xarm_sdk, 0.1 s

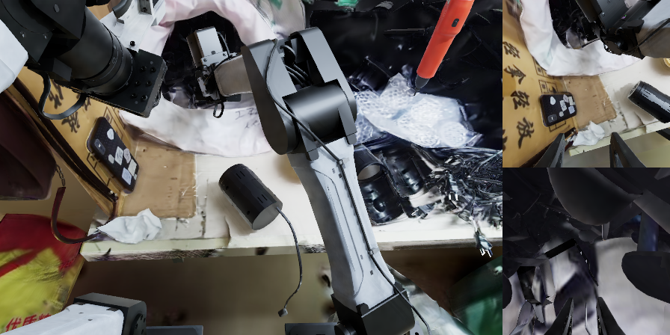R 579 55 43, 77 4 -64, 0 -100 -6, 24. L 266 137 276, 59 -1 -81, -29 -94 -20, 46. Camera -83 -4 552, 62 -2 -78, -2 -100 1
right.set_servo_cartesian([579.3, 55.2, 43.3, -174.7, -50.2, -4.1])
right.set_gripper_position(217)
left.set_servo_cartesian([266.5, 137.2, 275.9, -166.2, -33.6, -25.0])
left.set_gripper_position(416)

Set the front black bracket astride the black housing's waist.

right.set_servo_cartesian([580.6, 53.2, 38.0, -173.3, -49.6, -6.4])
right.set_gripper_position(225)
left.set_servo_cartesian([266.3, 137.1, 275.8, -166.2, -33.6, -25.0])
left.set_gripper_position(410)
